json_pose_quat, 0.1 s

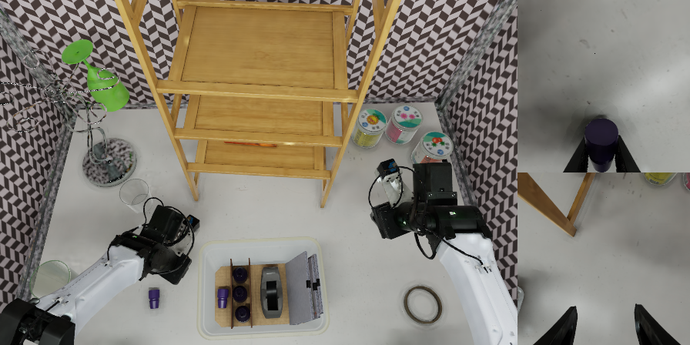R 319 -282 163, 43 14 -89, 34 -94 2, 56. L 250 199 22, 15 -10 -98, -54 -84 0, 25. Camera 15 -3 941, 47 0 -88, -2 -100 -1
{"right": {"position": [0.319, -0.282, 0.163], "rotation": [0.030, -0.958, -0.169, -0.231], "gripper": 0.056}, "left": {"position": [0.250, 0.199, 0.022], "rotation": [0.026, 0.956, -0.278, 0.084], "gripper": 0.025}}

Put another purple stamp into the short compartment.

{"right": {"rotation": [0.030, -0.958, -0.169, -0.232], "gripper": 0.057}, "left": {"position": [0.248, 0.199, 0.044], "rotation": [0.024, 0.957, -0.276, 0.080], "gripper": 0.021}}
